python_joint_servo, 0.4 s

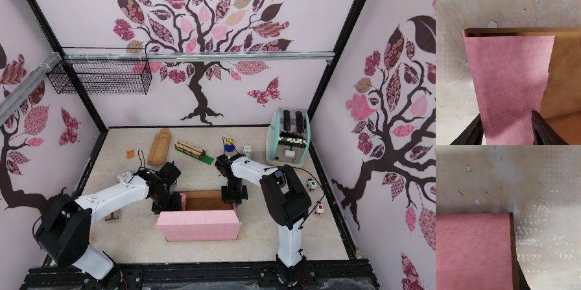R joints 32 111 75 -64 -5 31, 254 -135 30, -19 -1 -98, 0 -100 1, 9. L joints -35 92 60 -51 10 -35, 223 106 60, 1 -20 -98, -1 -98 20, 53. Camera -143 -54 879, 65 -2 -76, -3 -100 0
right.servo_j([0.552, 1.934, 1.301, -1.120, -0.091, 0.534])
right.gripper.move(0.009)
left.servo_j([-0.616, 1.604, 1.048, -0.894, 0.173, -0.616])
left.gripper.move(0.053)

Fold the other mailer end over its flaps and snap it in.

right.servo_j([0.556, 1.934, 1.300, -1.120, -0.097, 0.537])
right.gripper.move(0.000)
left.servo_j([-0.666, 1.684, 1.061, -0.942, 0.031, -0.665])
left.gripper.move(0.052)
